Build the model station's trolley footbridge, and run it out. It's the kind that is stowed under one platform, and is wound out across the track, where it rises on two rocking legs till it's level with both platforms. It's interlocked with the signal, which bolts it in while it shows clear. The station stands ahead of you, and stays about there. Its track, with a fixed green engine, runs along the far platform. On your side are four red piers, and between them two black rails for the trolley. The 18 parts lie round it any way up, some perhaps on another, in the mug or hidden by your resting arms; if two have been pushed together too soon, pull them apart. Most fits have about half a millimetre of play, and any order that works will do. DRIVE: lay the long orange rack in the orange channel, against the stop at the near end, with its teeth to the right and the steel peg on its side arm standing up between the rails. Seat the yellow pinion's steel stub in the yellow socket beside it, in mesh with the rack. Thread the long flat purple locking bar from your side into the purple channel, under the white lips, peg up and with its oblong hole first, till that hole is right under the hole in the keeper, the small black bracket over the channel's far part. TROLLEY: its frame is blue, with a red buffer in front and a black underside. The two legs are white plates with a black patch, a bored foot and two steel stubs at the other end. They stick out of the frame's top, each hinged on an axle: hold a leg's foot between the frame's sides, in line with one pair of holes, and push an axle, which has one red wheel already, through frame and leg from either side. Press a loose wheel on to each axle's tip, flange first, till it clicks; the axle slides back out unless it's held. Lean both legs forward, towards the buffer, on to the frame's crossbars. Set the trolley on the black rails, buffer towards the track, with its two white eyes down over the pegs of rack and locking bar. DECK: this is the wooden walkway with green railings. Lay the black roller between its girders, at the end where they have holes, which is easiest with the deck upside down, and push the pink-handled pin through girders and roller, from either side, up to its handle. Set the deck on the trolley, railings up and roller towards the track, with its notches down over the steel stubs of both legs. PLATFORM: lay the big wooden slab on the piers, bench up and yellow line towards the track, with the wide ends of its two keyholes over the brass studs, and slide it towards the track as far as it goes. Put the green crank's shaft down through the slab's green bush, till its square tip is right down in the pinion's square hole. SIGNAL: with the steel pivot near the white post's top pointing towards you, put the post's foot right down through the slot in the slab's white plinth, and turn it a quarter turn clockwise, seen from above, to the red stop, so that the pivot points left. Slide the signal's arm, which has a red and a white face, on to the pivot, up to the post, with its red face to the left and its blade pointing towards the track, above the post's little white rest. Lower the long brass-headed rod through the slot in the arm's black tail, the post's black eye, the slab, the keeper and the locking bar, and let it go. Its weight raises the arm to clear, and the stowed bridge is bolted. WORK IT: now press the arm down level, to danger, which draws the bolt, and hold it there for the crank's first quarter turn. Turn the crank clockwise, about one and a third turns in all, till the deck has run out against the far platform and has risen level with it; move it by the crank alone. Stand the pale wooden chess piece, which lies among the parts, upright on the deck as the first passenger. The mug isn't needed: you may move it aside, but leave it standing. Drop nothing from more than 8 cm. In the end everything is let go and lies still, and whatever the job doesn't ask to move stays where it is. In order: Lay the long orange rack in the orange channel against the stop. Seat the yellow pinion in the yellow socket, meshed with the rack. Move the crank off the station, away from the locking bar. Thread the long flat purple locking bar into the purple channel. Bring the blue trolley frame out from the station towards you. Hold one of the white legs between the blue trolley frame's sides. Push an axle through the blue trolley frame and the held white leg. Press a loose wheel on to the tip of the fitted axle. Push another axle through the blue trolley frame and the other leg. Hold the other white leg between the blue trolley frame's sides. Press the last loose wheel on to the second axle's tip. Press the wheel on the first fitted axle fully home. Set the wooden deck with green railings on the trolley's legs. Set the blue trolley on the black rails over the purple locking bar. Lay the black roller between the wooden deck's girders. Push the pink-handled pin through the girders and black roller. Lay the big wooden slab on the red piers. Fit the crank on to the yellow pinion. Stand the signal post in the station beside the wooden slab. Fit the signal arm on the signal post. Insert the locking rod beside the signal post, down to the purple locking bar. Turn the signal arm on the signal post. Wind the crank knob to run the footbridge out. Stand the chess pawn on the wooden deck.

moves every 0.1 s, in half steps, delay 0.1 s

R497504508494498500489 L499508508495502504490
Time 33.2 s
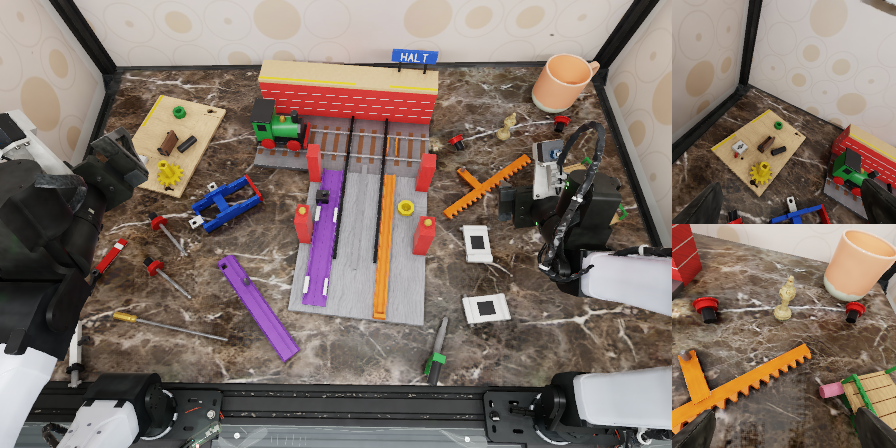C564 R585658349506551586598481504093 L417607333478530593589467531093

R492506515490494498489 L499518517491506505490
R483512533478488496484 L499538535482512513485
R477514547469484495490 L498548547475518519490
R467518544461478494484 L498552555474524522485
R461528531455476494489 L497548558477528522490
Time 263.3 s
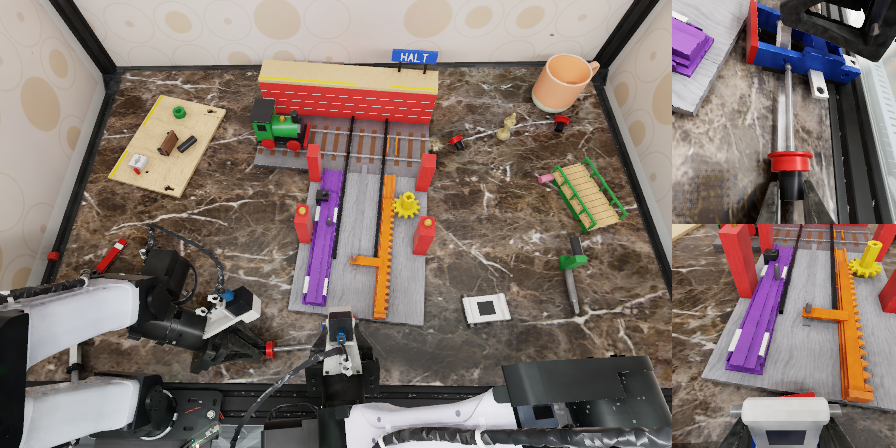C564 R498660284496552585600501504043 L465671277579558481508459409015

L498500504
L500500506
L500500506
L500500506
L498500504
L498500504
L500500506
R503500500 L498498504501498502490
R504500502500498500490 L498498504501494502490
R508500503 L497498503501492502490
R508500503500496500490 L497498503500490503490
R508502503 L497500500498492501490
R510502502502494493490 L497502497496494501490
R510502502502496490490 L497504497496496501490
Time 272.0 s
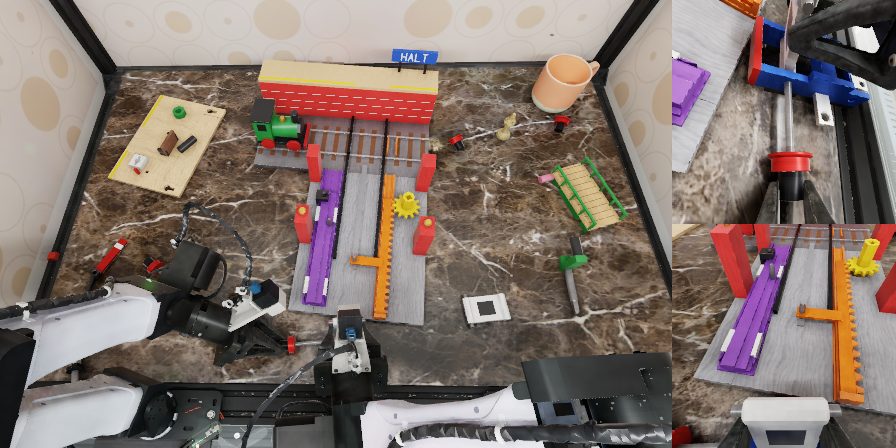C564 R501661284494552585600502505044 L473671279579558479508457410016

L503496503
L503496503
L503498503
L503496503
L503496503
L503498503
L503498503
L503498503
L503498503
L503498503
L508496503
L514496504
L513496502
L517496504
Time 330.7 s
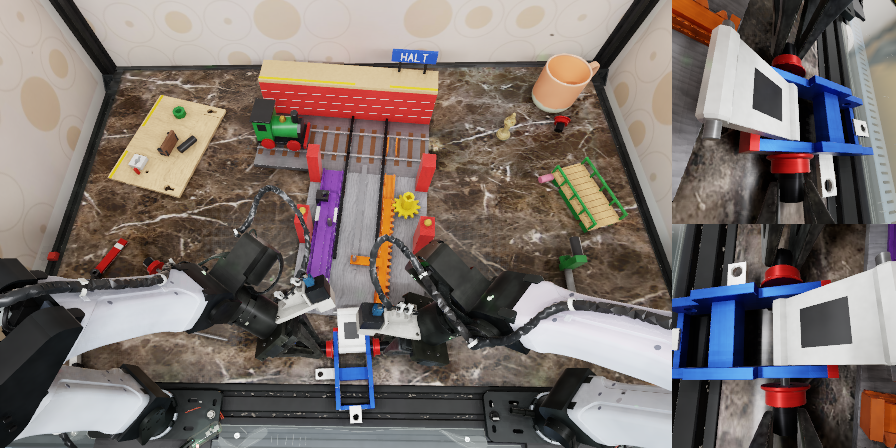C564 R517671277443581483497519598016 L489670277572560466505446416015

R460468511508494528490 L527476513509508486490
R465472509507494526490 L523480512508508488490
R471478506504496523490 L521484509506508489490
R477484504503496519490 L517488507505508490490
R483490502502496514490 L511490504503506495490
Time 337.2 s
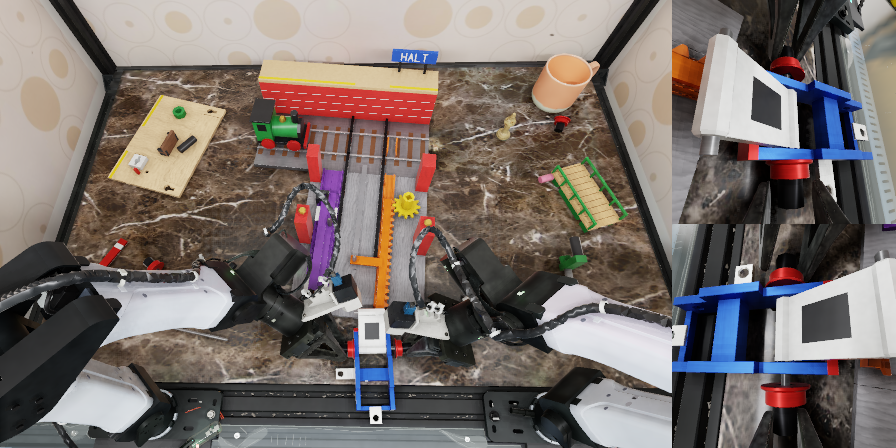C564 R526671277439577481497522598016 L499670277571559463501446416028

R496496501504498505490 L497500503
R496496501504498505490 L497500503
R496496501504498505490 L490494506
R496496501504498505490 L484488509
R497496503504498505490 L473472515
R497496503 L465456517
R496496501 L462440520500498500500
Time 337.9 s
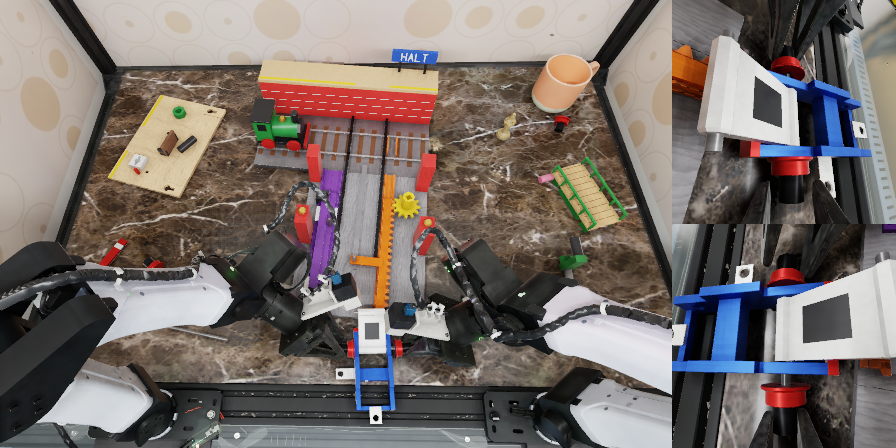C564 R526671277439577481496520598016 L497668279571560464502447416028

R496496501 L464436513497498500500
R496496501503498503514 L462448517491490508500
R497496503501498502513 L459460525486482515500
R503488503501500502512 L456470538483472520505
R508478506 L453478546481466524505
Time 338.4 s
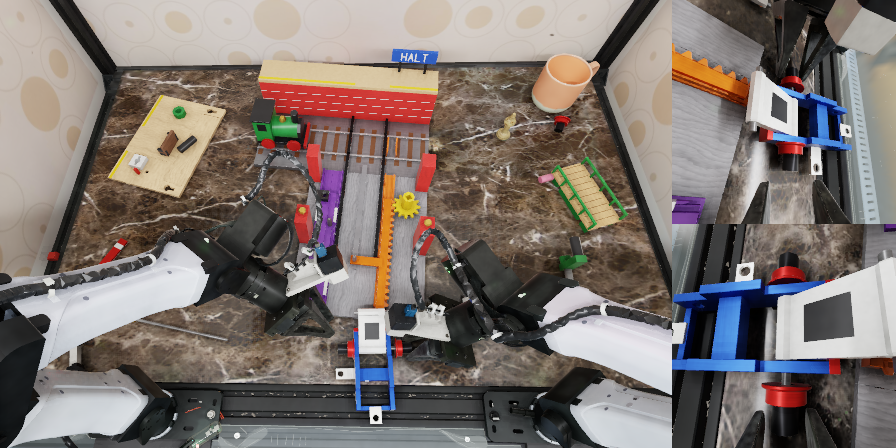C564 R526671277439577481495520598028 L493658286572562469511446417030

R515460508 L448482550481460527500
R520442511 L444482551481456530500
R518430511 L441486551481456530500
R517428507500496500500 L440488550481454530500
R521452500498494489511 L436496545478454530505
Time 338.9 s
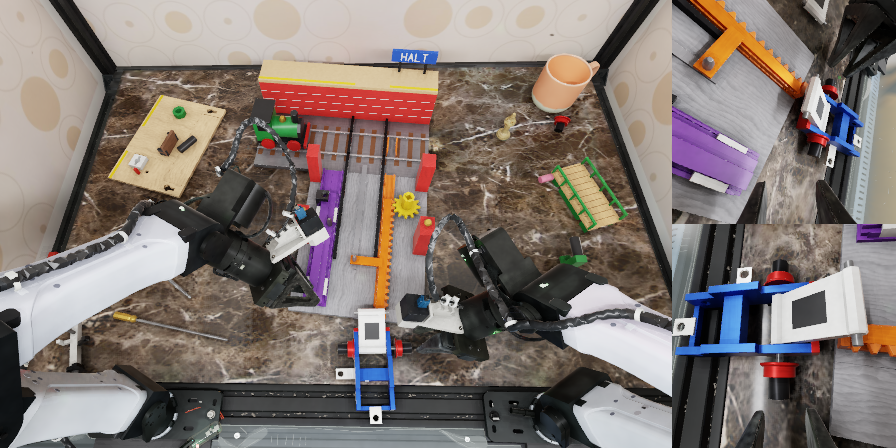C564 R530663280439578485498517599028 L485654298568571481539443428033

R527472500497494476511 L433502542478454530505
R536496508500496463514 L430504542477452528500
R542510514502498453508 L429508540478452527500
R547514518504496449511 L428510539477452528500
R548512519508496448508 L425512536475452527500
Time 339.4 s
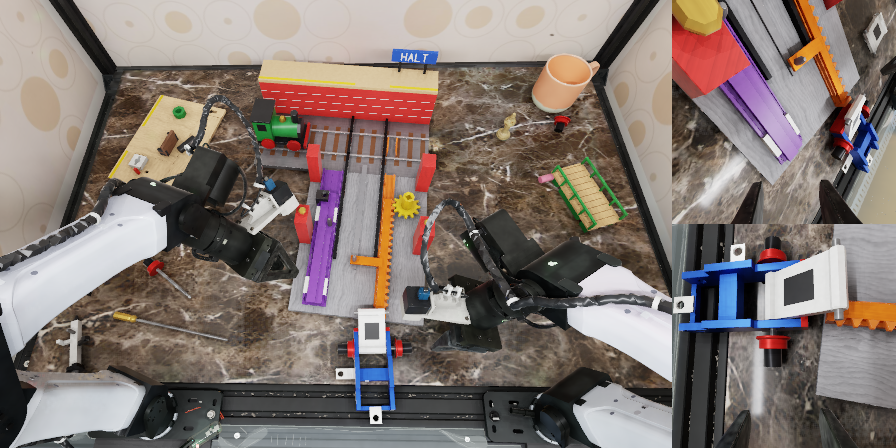C564 R536662281457589484499517599049 L475654308561579492565445448038

R551506525511494448512 L423510533475452527500
R552502526512494447508 L420510530477452525500
R555498529512494447508 L420508524477452525500
R555492529514492446505 L418508521477452525500
R556488531514492446500 L415508518474452525500
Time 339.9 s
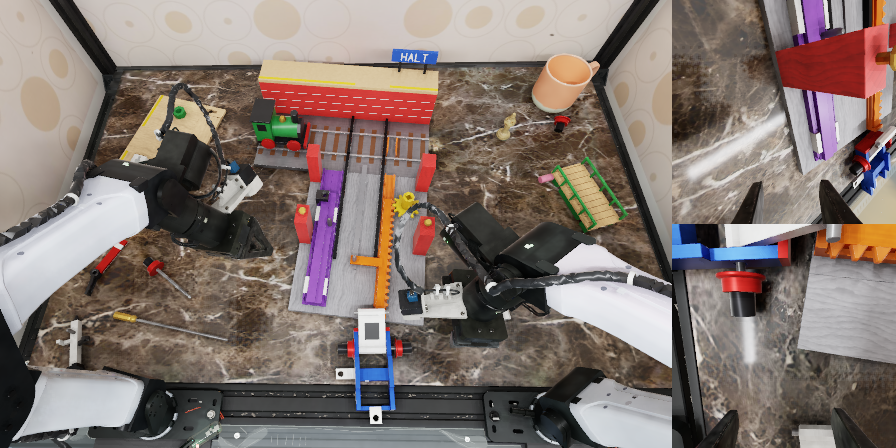C564 R545664286488599489498510599064 L463655316551586500584451475038

R554482532514490446500 L414508517476450524500
R554478535515490447500 L413508509474450525500
R553474534515490447500 L412506505476450524500
R545474527513492457500 L412504502474450522500
R537474521511494464500 L409502499474450522500
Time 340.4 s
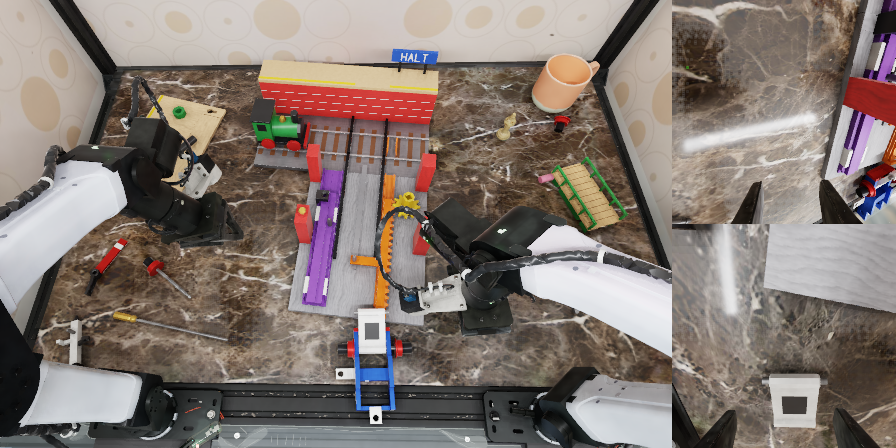C564 R553663292518598498492503600065 L448655322539592505592461506038

R525478513506498476500 L410502494474450522500
R515482508504500486500 L409500489474450522500
R508486506501502492500 L409502484474450522500
R504488502 L409504481473450521500
R501488502 L410510475473450521500
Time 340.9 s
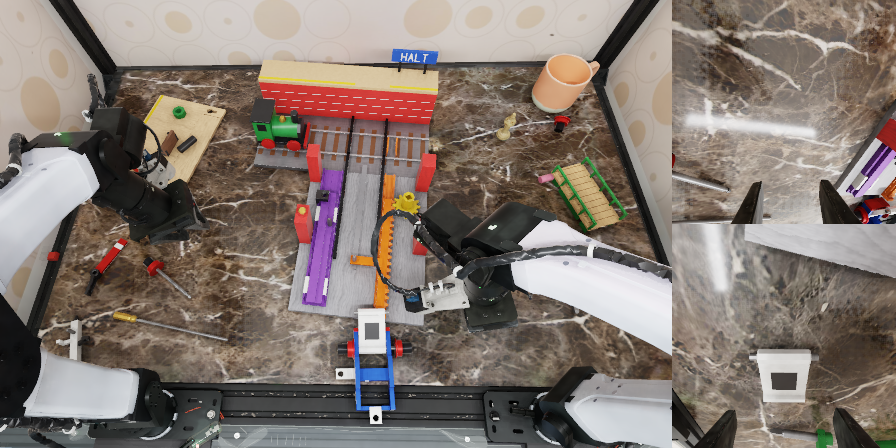C564 R556661293527596501490501599065 L433654324527596505589473537038

R501488502 L408514474473450521500
R500488503 L412516468473450521500
R500488503 L417516469475454519500
R500488503 L434512470479464516500
R500490503 L444510469481468514500
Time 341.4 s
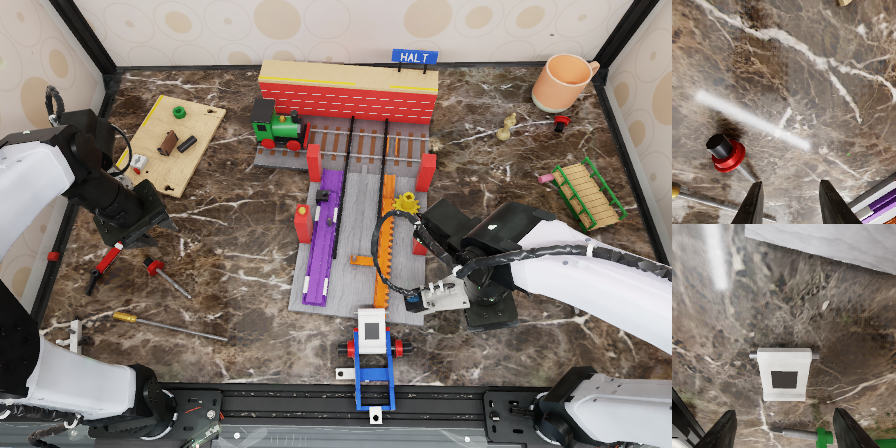C564 R556661293527596501490501599065 L419657323516599501577487562038

R500490503 L453508470484472512500
R498492501 L455508470484474512500
R500492500 L458506470484478509500
R500492500 L462506472484480509500
R500492500 L469504474487486506500
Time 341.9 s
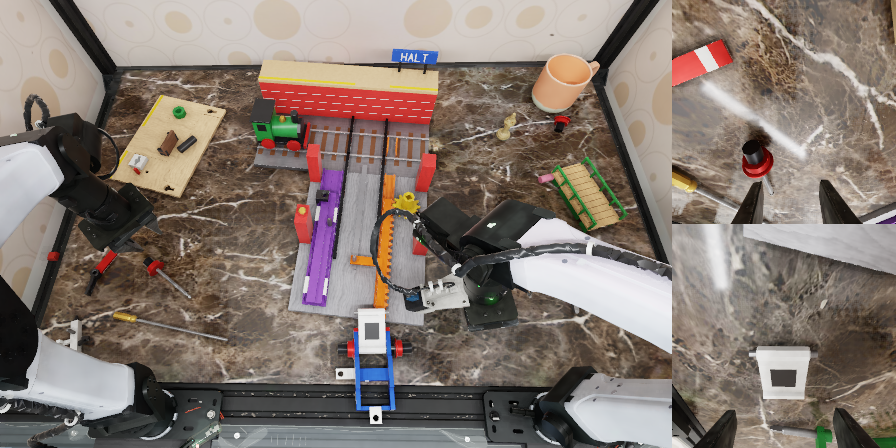C564 R556661293527596501490502600065 L414658322511599499569493572038

R500494500 L471504472487486506500
R500494500 L472504471487486506500
R500494500 L469504471487484506500
R500494500 L472504471487486506500
R500494500 L478502471488490505500
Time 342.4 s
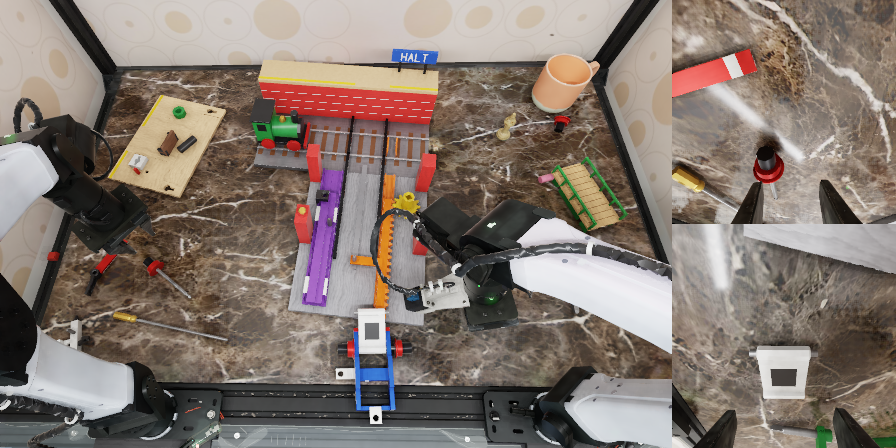C564 R556661293528596501490502600065 L410659321509600498564496576038

R498494501 L482502473487492503500
R498496501 L486502475489494502500
L486502475489494502500
L486500475489494502500
L486500475490494504500
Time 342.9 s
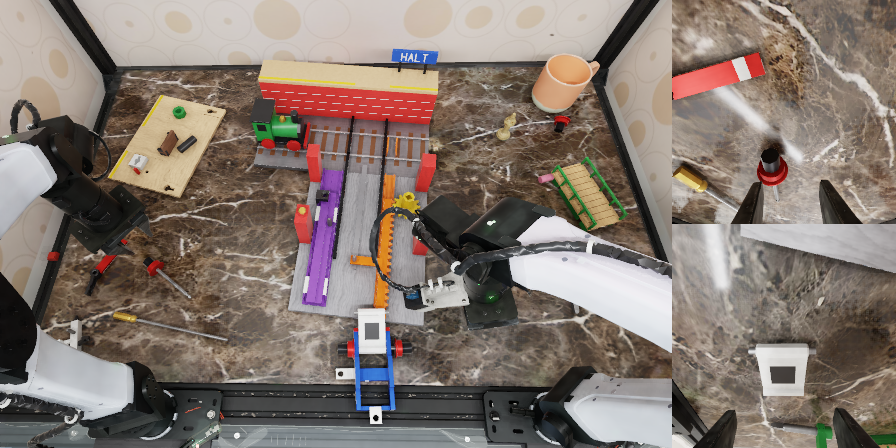C564 R556660293528596501491502600065 L410659321509600497563497577038

L486500475489494502500
L486500475489494502500
L488500474489494502500
L488500474489496502500
L488500474489496502500
L488500474489496502500
L488500474490496504500
L488500474489496502500
L489500478491496502500
L491500481493496501500
L491500481493496501500
